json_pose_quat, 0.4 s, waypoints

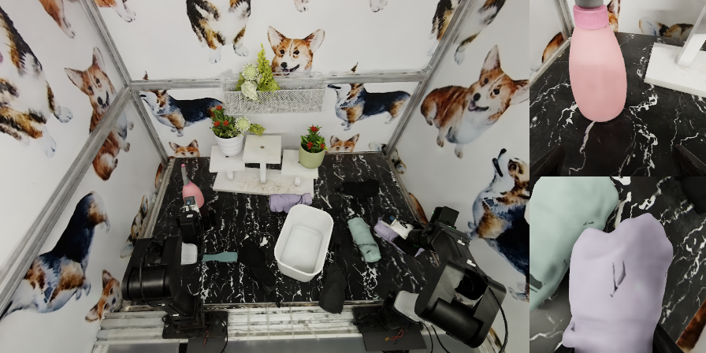R 247 -406 78, 49 11 -86, 67 -68 30, 50. L 379 343 78, 89 16 -41, 19 -98 1, 90. Camera -125 72 885, 64 0 -76, -3 -100 -2
{"right": {"position": [0.247, -0.406, 0.078], "rotation": [0.053, 0.879, 0.398, 0.257], "gripper": 0.050}, "left": {"position": [0.379, 0.343, 0.078], "rotation": [0.045, -0.837, -0.083, -0.539], "gripper": 0.090}}

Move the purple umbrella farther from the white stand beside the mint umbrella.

{"right": {"position": [0.252, -0.430, 0.073], "rotation": [0.098, 0.872, 0.385, 0.286], "gripper": 0.043}}
